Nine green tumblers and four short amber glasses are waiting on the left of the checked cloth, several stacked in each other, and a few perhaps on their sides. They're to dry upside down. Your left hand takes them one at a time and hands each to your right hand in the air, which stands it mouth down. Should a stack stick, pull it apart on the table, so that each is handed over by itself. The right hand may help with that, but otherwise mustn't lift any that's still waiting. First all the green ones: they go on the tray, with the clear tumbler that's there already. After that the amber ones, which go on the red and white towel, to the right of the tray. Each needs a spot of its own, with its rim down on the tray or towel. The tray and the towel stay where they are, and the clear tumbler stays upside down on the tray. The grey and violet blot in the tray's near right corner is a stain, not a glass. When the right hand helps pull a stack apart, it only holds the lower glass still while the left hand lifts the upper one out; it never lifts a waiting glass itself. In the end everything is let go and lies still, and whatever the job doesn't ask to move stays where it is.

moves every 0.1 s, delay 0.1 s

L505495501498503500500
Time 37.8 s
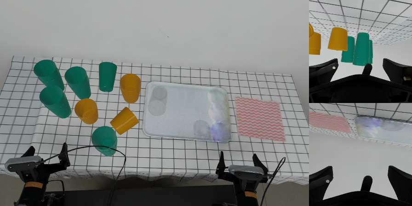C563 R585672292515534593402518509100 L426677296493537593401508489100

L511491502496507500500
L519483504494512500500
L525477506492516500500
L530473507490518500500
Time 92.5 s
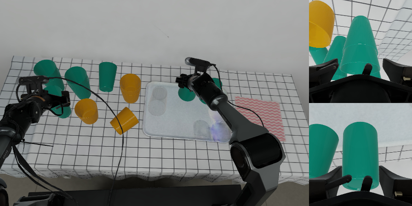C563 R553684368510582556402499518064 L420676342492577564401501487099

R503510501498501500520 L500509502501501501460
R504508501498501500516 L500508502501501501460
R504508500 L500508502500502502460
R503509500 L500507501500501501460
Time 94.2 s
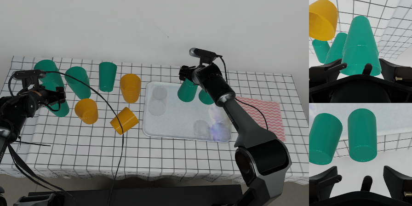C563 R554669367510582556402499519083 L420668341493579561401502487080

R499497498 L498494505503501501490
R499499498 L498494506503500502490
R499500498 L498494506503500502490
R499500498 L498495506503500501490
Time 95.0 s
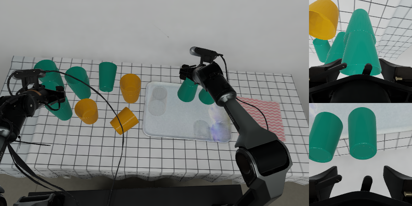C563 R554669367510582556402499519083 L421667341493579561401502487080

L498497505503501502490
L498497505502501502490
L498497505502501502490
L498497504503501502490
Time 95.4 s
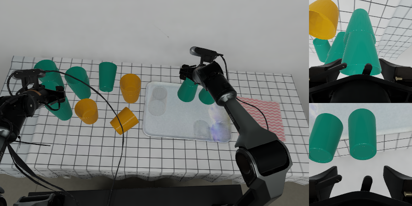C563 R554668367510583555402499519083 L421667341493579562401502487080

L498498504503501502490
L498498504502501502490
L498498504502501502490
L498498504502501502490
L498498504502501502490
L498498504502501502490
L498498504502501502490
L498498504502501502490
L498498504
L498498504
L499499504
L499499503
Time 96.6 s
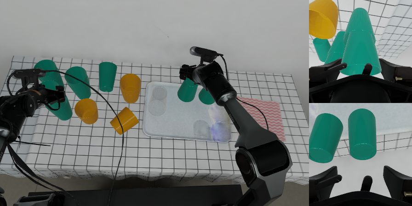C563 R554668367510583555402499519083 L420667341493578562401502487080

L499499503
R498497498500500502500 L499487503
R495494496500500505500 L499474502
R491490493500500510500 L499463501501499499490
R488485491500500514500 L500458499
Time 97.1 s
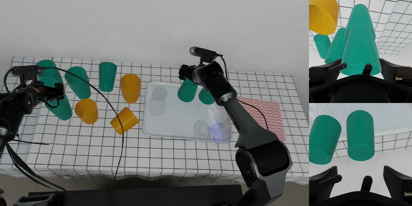C563 R552668366506584554402495519083 L421660343493577563401502488080

R487481490500500517500 L506468497499496491490
R486480489499500519500 L512480495497493484490
R486480488499499519500 L522490494496492478490
R486480488499499520500 L529495495496492475490
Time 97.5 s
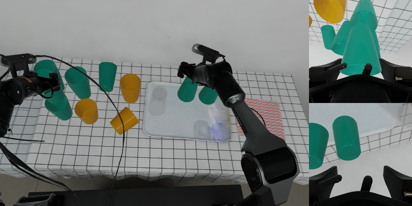C563 R547662363489584554405475519083 L423651342499578562402513483080

R486480488499500520500 L534497497497493474490
R486481488499500520500 L536499499498494474490
R486482488498500519517 L538500502498494474490
R486481488498499519517 L540501503498494474490
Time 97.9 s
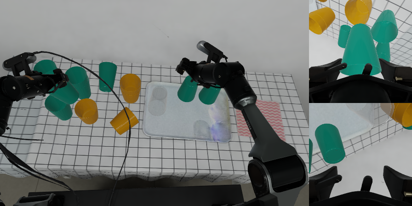C563 R541656360472580553412457519087 L432650341514578561410535475080

R486481488498499519508 L541502504498494474490
R486482486498499519500 L540505505497494474490
R487482486498499520500 L540505506497494474490
R487482487498499520500 L539505506497493473490
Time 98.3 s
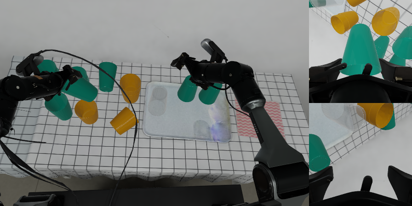C563 R535648356453571552425437519099 L446648342533572561426560469080

R487482488497499520500 L539504505497493473490
R487482488497498519500 L539502505496493474490
R487482488497498519500 L539500504496493474490
R487482488498498519500 L538498503496493474490
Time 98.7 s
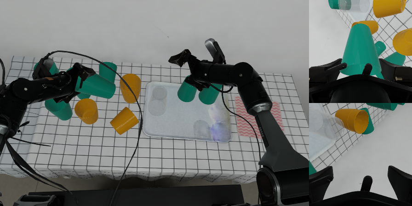C563 R530642353438560550440422519099 L459647343547562562447577463080

R488482489498498520500 L537495503496493474490
R488482489498498520500 L536493502495493474490
R488483490497498520500 L535491502495493474490
R488484490497498520500 L533490501494493474490
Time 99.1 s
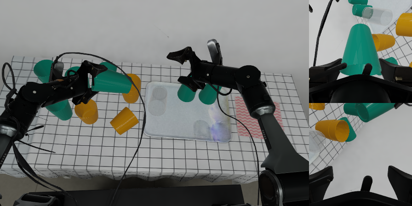C563 R525636351425545548459411519099 L471643343559550564472587458080

R488487490497498520500 L531489501493493474490
R489489490498498518500 L528490501493493476490
R492492492499499513500 L520494501494494482490
R494494494499499510500 L516497501494495486490
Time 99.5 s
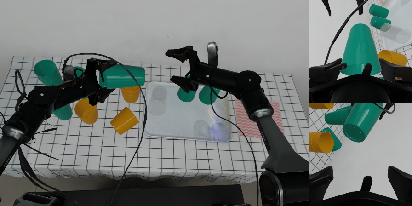C563 R521633350417531547477405521099 L480637343565537566497589454080

R494496494499499508500 L515499500494496488490
R493498494498499508500 L514500499494497489490
R494499494498499507500 L513501499494498490490
R495500495499499505500 L509504500495499493490
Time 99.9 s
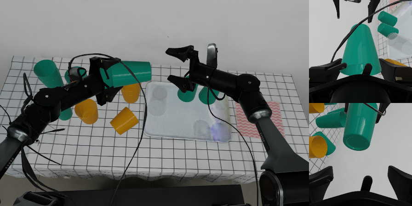C563 R520631349415524548485404522099 L484634343566531568509587451080

R493501494499498502500 L508505500495499494490
R491502494 L508504500496499494490
R490502494 L508504499496499494490
R490502495 L509504499496499494490
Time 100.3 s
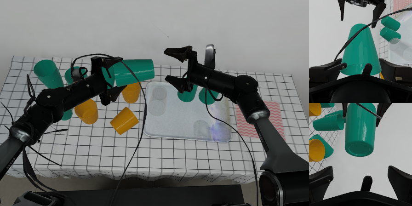C563 R517631348414523546486403521099 L486633343567529568515585449080

R493503497 L508505499496500496490
R496503499 L506506499496500498490
R499502499 L504507500497500499490
R500502499 L503507500
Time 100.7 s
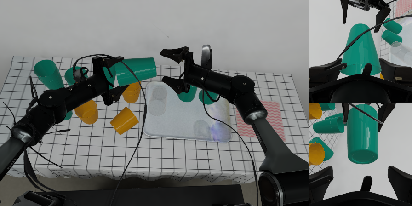C563 R516631348414523545485403521099 L487633343567528569519583448080

R500502499 L503507500
R500502499 L503507500
R500502499 L503507500
R500502499 L503507500
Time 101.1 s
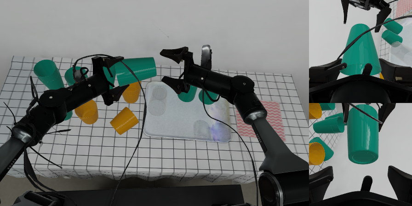C563 R516631348414523546485403521099 L487633343567528569519583448080

L503507500
L503507500
L503507500
L502506500
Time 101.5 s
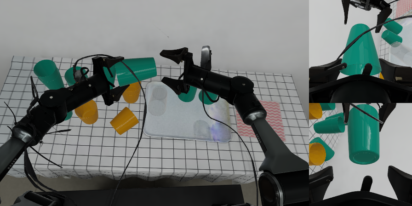C563 R516632348414523546486404522099 L488633343567528569519583448080

L501504499
L501503499
L501502499
hold
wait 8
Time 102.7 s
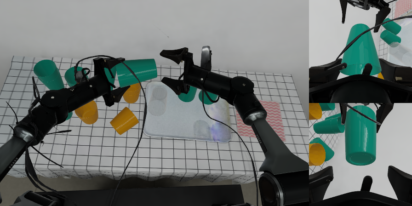C563 R516632347414523546486404522099 L488634343567529568519583447080

R489501499500500501500
R478501499
R471502497500499501494
R471503497501499501494
R478504500501499500490
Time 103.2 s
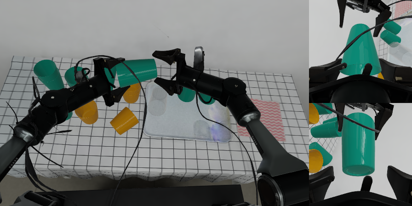C563 R507631345413521545488403522094 L488634343567529568519583447080

R484505502501500500493
R491505503500500499460
R496504504501500499460
R498504504501500499460
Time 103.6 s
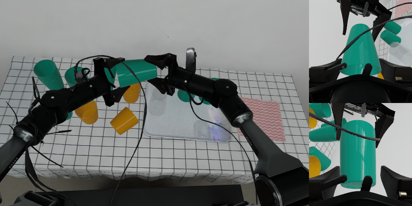C563 R504632345413521545488403522068 L488634343567529568519582447080

R498501503501500500460
R498501503501500500460
R498501504501500499460
R498501503
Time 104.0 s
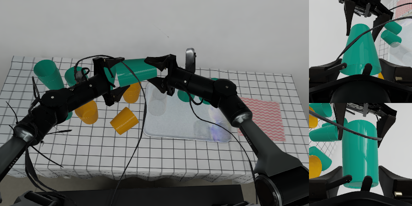C563 R504632345413522545488403522064 L488634343567529569520582447080

R498501503
R498501503 L500501499500501500521
R498501503 L500501499500501500521
R498501503 L500501499500501500517
R499500503 L500500500
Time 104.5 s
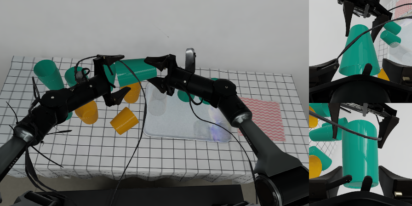C563 R504632345414522545487403522064 L488635343568529568519582446099

R499500503
R499499502
hold
R509498504 L489500499
R519497506502499499490 L480501496
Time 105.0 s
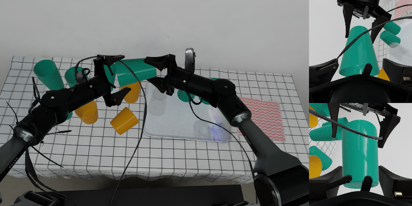C563 R503633346414522545487403522064 L488635343568529567519582446099

R522498507506495494490 L472504494500500505500
R520499507511493490490 L469503492501501511500
R516501508515490486490 L468506492501501516500
R515504509516490484490 L467510493499501519500
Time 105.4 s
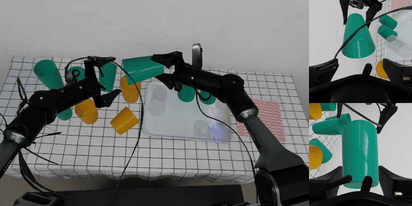C563 R510632349413525543478403513064 L478638341566536567510583446099

R516507512517490484490 L468511494498500520500
R517508514517490483490 L468511495498500521500
R516509515517490483490 L468510496498499521500
R516510516516490483490 L468509497498499521500
